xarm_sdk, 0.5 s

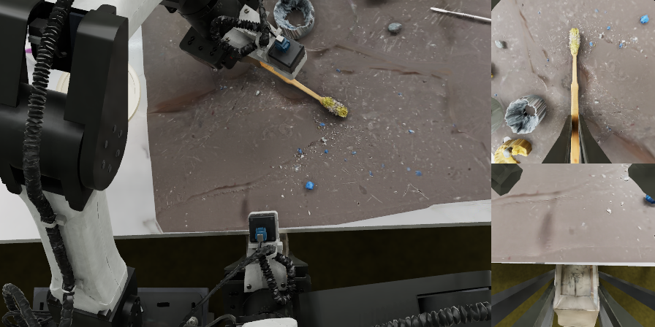R 75 47 -53, 64 2 -77, 5 -100 1, 51. L 322 58 26, -17 -40 -90, -83 56 -10, 10. Camera -2 10 836, 23 7 -97, 0 -100 -7
right.set_servo_cartesian([75.3, 46.7, -53.2, 179.5, -39.7, 3.0])
right.set_gripper_position(463)
left.set_servo_cartesian([321.7, 57.9, 26.2, -173.8, -25.1, -126.6])
left.set_gripper_position(90)

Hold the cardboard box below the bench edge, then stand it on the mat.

right.set_servo_cartesian([79.4, 42.1, -55.3, 179.9, -39.7, 2.6])
right.set_gripper_position(454)
left.set_servo_cartesian([326.1, 58.6, 34.7, -170.2, -23.9, -128.0])
left.set_gripper_position(0)
